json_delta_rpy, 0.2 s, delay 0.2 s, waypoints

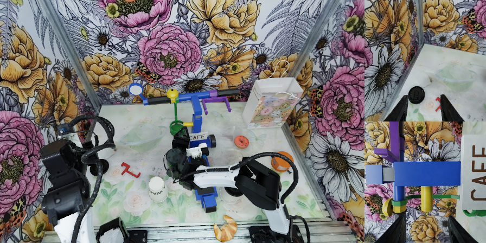R 364 47 210, 97 -24 0, 0 0 -100, 58. L 237 395 332, 86 28 -42, 31 -95 -1, 44. Camera -109 72 860, 64 -2 -77, -3 -100 0

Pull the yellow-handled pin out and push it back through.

{"right": {"position": {"x": 31.1, "y": -8.8, "z": -2.6}, "rotation": {"roll": -0.3, "pitch": -0.1, "yaw": 0.2}, "grip": 0.61}, "left": {"position": {"x": 0.1, "y": 0.3, "z": -0.1}, "rotation": {"roll": -0.2, "pitch": 0.0, "yaw": 0.0}}}
